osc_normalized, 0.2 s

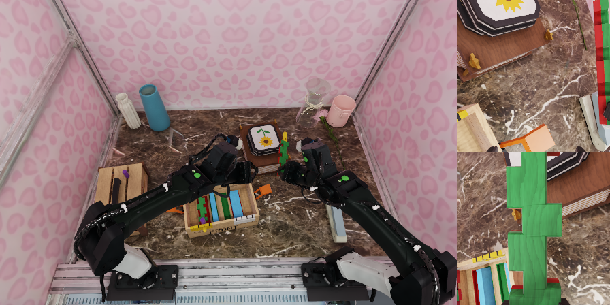R 277 -151 201, 56 39 -73, -5 -86 -51, 30. L 281 -35 205, 44 -64 -62, -31 -76 57, 51. Camera -136 20 940, 55 1 -83, -1 -100 -2

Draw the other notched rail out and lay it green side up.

[-0.075, -0.132, -0.059, -0.209, 0.080, 0.035, 1.00, -0.046, 0.026, -0.074, 0.154, 0.110, 0.120, -0.14]
